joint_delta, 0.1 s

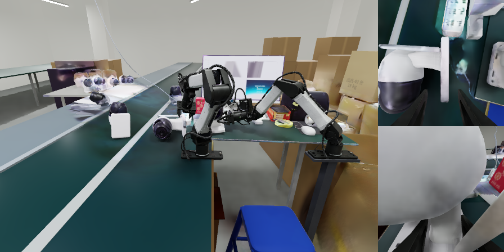R joints 46 139 81 43 -42 -7, 331 196 64, 2 98 -19, 100 -3 -5, 59. L joints 24 57 43 -46 2 16, 228 405 119, 47 18 -86, 16 -98 -11, 55. Camera -857 344 489, 93 3 -37, 3 -100 0

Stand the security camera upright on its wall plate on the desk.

R503533526611480527459 L493625525491500488499
